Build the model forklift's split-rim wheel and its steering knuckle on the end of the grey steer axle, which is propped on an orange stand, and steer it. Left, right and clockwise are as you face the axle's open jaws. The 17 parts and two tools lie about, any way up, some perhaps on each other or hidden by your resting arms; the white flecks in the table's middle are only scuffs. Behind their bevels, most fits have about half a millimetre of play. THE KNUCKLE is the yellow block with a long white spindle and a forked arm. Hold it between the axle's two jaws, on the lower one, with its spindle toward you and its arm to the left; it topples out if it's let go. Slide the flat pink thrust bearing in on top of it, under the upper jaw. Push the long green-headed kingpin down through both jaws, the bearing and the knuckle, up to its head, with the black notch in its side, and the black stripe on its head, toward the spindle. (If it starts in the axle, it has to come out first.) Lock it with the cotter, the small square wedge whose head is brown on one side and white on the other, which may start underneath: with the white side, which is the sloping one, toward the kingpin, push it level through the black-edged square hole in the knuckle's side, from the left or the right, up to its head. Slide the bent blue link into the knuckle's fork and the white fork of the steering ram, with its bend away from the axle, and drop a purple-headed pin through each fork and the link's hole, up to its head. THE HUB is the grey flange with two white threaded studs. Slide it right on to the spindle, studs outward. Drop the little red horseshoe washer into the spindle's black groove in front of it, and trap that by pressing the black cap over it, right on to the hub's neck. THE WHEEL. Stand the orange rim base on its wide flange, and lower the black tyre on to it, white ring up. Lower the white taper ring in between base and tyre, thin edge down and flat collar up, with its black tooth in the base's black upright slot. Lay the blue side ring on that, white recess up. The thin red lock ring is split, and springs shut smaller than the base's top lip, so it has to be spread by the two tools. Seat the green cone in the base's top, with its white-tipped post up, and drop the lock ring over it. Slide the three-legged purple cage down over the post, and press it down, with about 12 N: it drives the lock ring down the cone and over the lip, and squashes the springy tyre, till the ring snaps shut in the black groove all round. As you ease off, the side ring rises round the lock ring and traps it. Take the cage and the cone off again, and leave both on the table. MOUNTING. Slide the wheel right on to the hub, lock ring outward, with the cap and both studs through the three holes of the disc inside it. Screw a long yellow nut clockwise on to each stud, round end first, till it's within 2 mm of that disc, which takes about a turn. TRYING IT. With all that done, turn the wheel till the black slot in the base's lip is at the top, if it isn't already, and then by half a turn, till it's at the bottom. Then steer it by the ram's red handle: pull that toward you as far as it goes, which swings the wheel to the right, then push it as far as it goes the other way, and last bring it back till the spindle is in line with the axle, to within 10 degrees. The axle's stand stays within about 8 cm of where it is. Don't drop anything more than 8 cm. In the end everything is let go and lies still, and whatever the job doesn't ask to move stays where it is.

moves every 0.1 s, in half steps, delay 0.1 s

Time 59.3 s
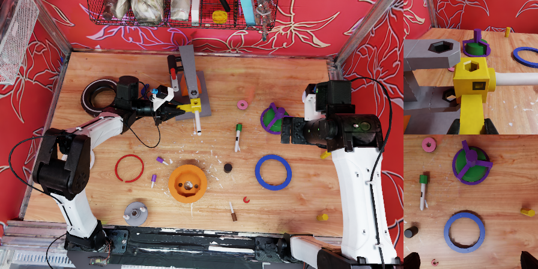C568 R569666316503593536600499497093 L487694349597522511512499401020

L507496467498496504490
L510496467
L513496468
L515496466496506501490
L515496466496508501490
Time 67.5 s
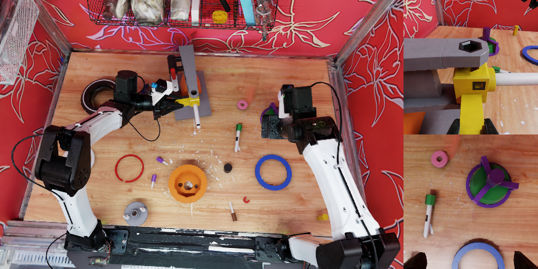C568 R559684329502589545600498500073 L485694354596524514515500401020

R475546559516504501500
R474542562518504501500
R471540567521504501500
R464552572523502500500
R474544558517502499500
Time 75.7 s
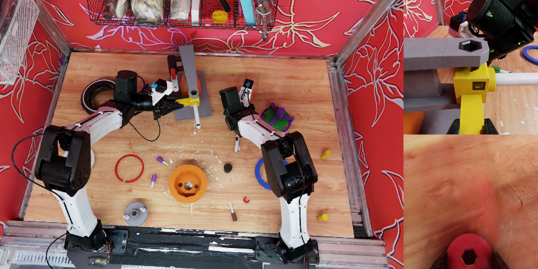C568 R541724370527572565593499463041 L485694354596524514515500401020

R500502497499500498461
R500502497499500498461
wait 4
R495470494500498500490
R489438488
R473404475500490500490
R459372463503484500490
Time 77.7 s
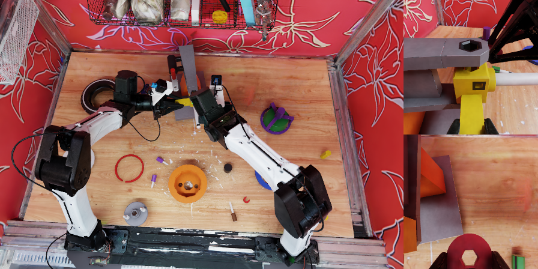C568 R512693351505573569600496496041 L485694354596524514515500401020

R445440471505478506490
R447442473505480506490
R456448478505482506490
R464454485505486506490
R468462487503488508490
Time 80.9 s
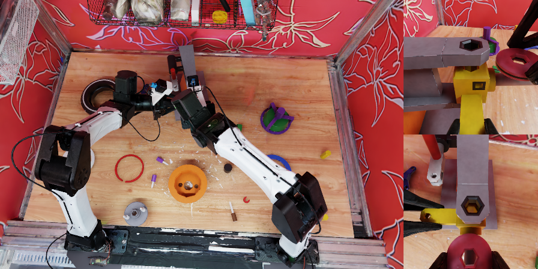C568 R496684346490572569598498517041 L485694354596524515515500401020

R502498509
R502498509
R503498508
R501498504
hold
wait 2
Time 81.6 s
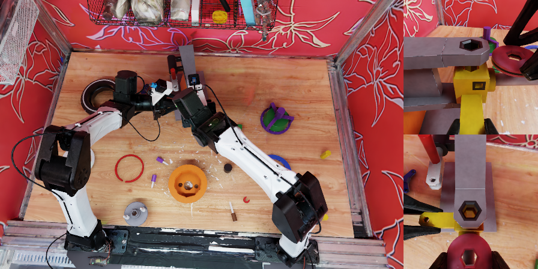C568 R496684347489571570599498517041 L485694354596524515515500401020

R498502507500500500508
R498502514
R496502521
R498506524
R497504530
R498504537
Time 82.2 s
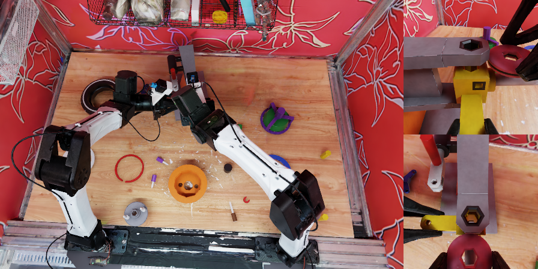C568 R495684349489572569598498517041 L485694354596524515515500401020

R499498528
R498498517
R495498514
R496498515
R498498517
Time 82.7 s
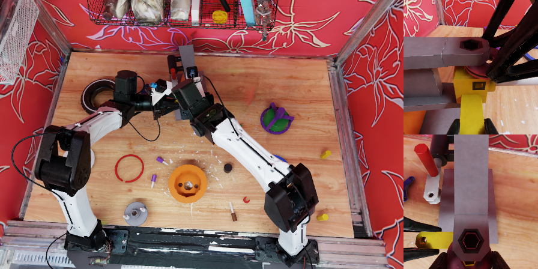C568 R495684354489571569599498517041 L485694355596524515515500401020

R501498517
R499498516
R502498509
R502498503
hold
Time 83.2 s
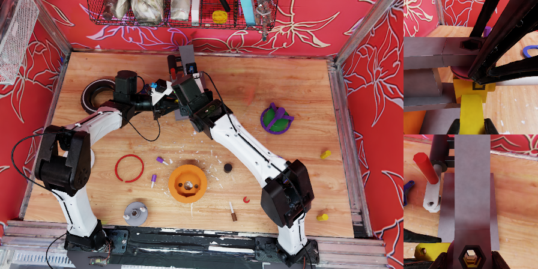C568 R494684357489571570599499517041 L485694355596524515515500401020

hold
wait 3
R503498500500502500524
R503498500500502500524
R503500500500502500515
R503506498
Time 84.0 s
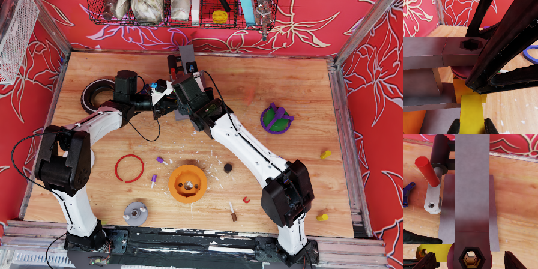C568 R494683357489571570599499517064 L485694355596524515515500401020

R503508498
R503506498
R503506498
R503506498
R503506498
R503506498
R500506497
R500506497
R500506497
R500506497
R500506497
R499504498
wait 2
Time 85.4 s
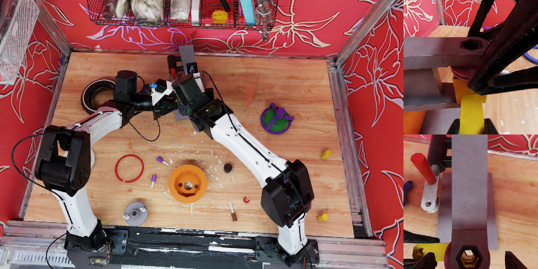C568 R495684357490571570599498516065 L485694355596524515515500401020

hold
R498494481
R499488463500498500500
R506480448
R504456442505498504500
R528432448498504507500
R557428456487510510500
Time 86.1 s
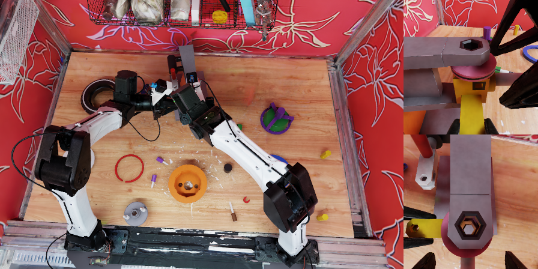C568 R496688350492574566598496517065 L485694355596524515515500401020

R559442468485512506500
R569460475472514506500
R570470477465514507500
R577490479458516507480
R581516481451516505480
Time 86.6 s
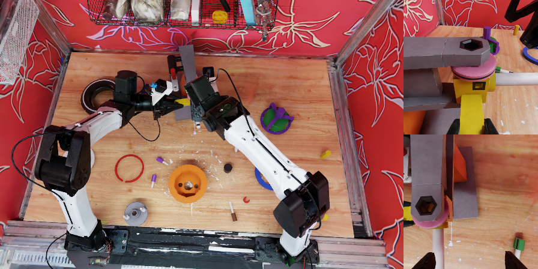C568 R508680346496582557600500507061 L485694355596524515515500401020

R576554478445514504488
R567574476444512502500
R547564472452508503500
R536558478461506505500
R534554482465506507500
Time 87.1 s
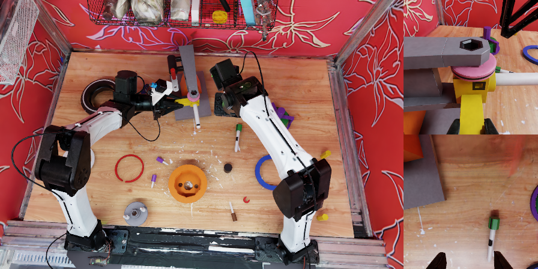C568 R524689346502595533600500494045 L485694355596524515515500401020

R535556486468506507500
R536566491469506506500
R531566491474506505500
R522562489476504505500
R513552488481500505500
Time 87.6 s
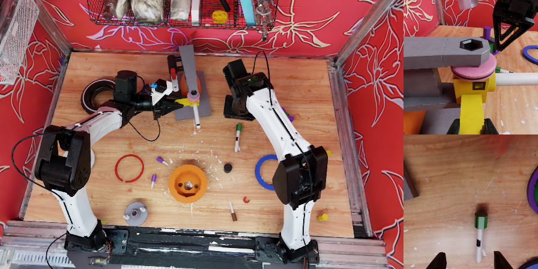C568 R532700346502598518599500487045 L485694355596524515515500401020

R509546488484500505500
R506540491486498505500
R506536491488498504500
R505532494488498504500
R504530492490496503500
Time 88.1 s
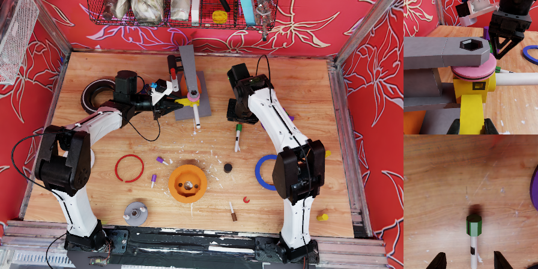C568 R535708345502600510599500484045 L485694355596524515515500401020

R502528493491496504500
R502526493491496504500
R502526493491498504500
R501524492491498504500
R500520490492496503500
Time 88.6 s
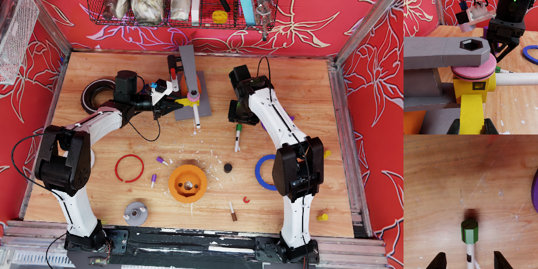C568 R536711345502600507599500483045 L485694355596524515515500401020

R498514491492496503500
R498510491494496502500
R497508492494496502500
R497508492494496502500
R498508491494496502500
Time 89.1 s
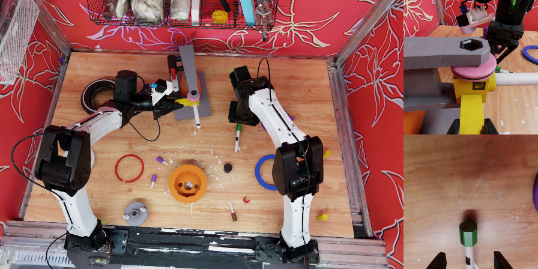C568 R536713345501600506599500483045 L485694355596524515515500401020

R500506493494498502500
R501500494
R501500494
hold
R500496500
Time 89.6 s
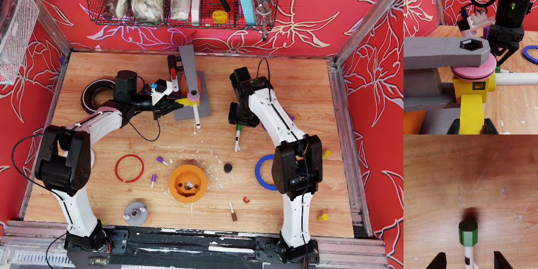C568 R536714344500600503599500485045 L485694355596524515515500401020

R500496503
R500496503
R498496504
R498496504
R498496504
hold
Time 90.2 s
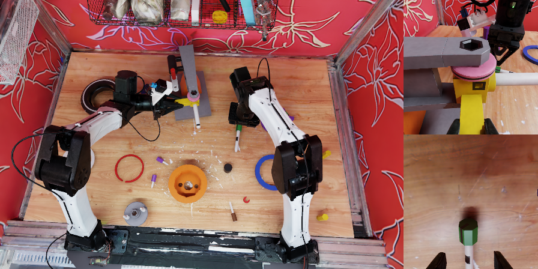C568 R536714344500600503599500485045 L485694355596524515515500401020

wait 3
R497516500502498499500
R494530499
R493538500
R496540501
R495536504
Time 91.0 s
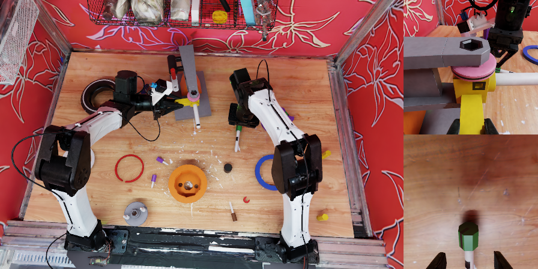C568 R536716344500600504599500485045 L485694355596524515515500401020

R496532501
R494530499
R496528498
R496528501
R496530498
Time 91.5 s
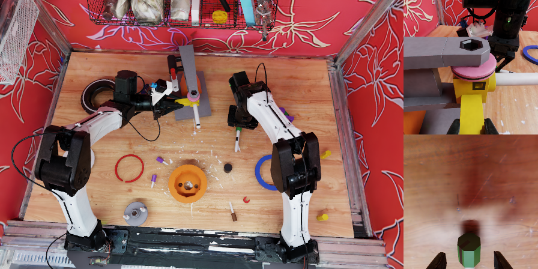C568 R536720344500600504599501485045 L485694355596524515515500401020

R496524498
R498520497
R496514498
R498512497
R496512495
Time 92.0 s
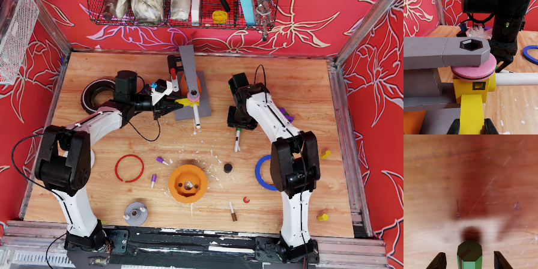C568 R536722345500600504599501485045 L485694355596524515515500401020

R498512494
R498510494
R499506498
hold
hold
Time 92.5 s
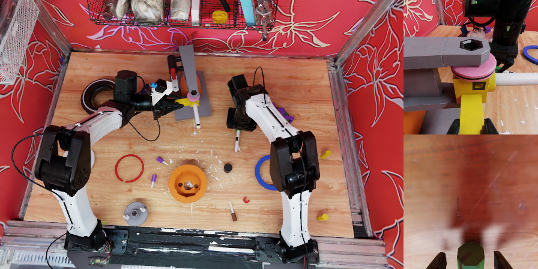C568 R535724344500600504599501485045 L485694355596524515515500401020

hold
R502500499500498500460
R502500499500498500460
R502500499500500500476
R502500499500500500480
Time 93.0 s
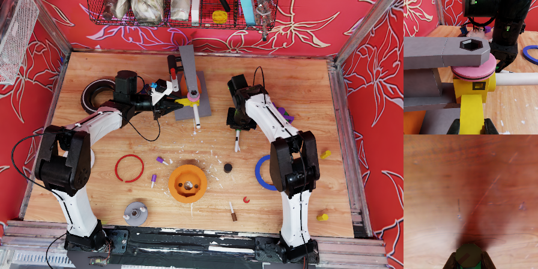C568 R535724344500600504599501485022 L485694355596524515515500401020

R502500499500500500480
R502500499500500500480
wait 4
R500466500503500500490
R500434500
R495394504510498503490
R492354509518498507490
R485324514530496513490
R487352510526496511490
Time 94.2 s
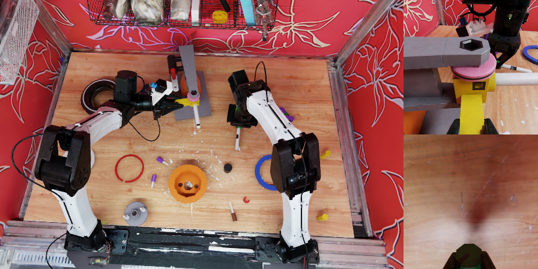C568 R535716345500600506599501485021 L485694355596524515515500401020

R483348508528494514490
R475352507531490517490
R468340507537486522490
R458326511546484528490
R464356509538486524490
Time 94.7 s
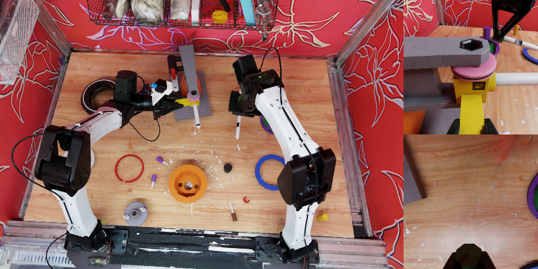C568 R533694347492597521599510490021 L485694355596524515515500401020

R462358513541484524490
R456364518544482525490
R450356523550480530490
R445340524559476531490
R456360521551482527490
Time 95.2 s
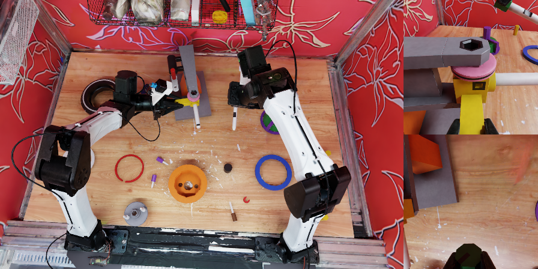C568 R527677349479591537598522501021 L485694355596524515515500401020

R456362518551480527490
R452370519549478525490
R446366521555474526490
R443358518561472527490
R441354515563470527490
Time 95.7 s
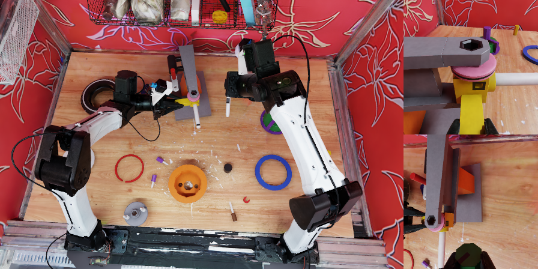C568 R521663353466578552594531515021 L485694355596524515515500401020

R442352514566470528490
R441352515568470526490
R441360512568468526490
R442362509569468525490
R444370505571468524490
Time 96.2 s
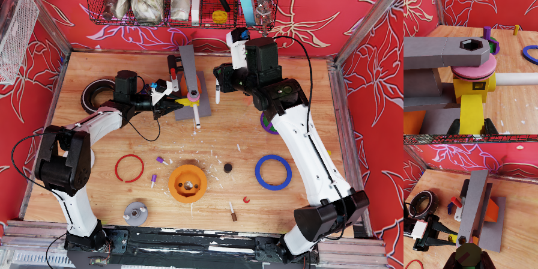C568 R512650356450558564586534538021 L485694355596524515515500401020

R444372502573468523490
R444382500574468522490
R445390497576466520490
R447412493577466519490
R450428490579468518490
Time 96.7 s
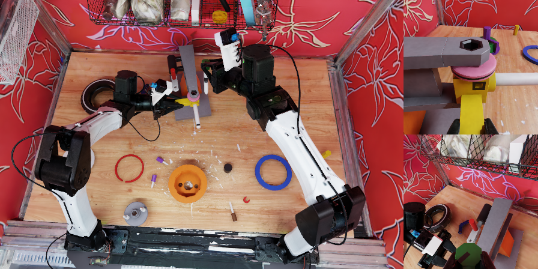C568 R503647360435537567576527559021 L485694355596524515515500401020

R456448485575470516490
R464452485566474515490
R468452487560478512490
R476446491548484511490
R478458491540488510490
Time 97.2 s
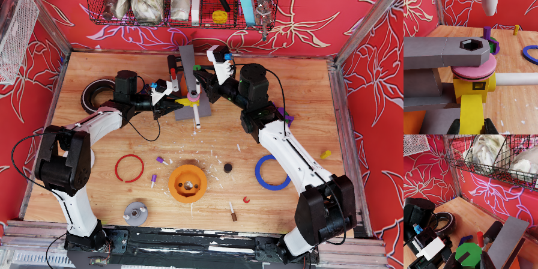C568 R497652359424515563565511576021 L485694355596524515515500401020

R483466491532490509490
R486474491528490507490
R487476492525492506490
R488476494522492506490
R488476494520492507490
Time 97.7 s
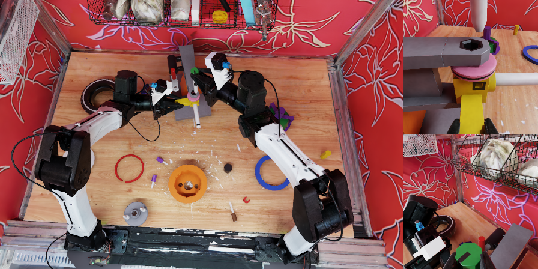C568 R495655358422508562562504578021 L485694355596524515515500401020

R488476494519492505490
R488478494519492505490
R491474494516494505490
R491472494516494505490
R492472496514496505490
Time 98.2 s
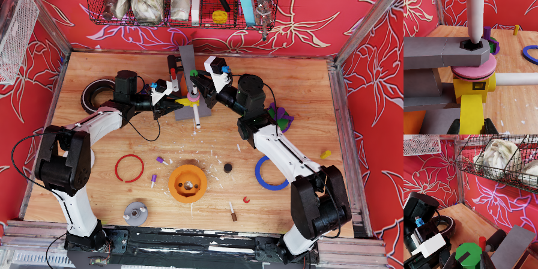C568 R494657358420505560561501580021 L485694355596524515515500401020

R492472496512496503490
R492472496511496504490
R492472496511496504490
R493472498511496504490
R495476496508496504490
